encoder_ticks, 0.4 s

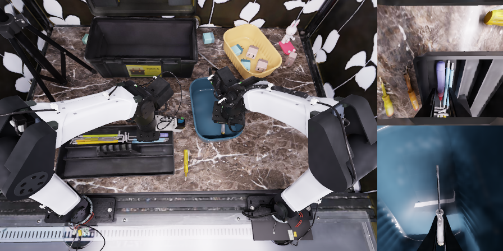R joints 29 103 63 -43 4 38, 295 -150 25, 13 0 -99, -15 -99 -2, 11. L joints -39 102 65 -51 0 47, 239 103 32, -1 -2 -100, -100 -6 1, 24. Camera 0 0 700, 38 -3 -93, -1 -100 3
2381,3221,2760,1563,2094,2477,11,1599,3206,2790,1464,2051,2580,24

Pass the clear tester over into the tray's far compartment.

2340,3060,2703,1629,1950,2414,0,1651,3058,2717,1538,2155,2458,63
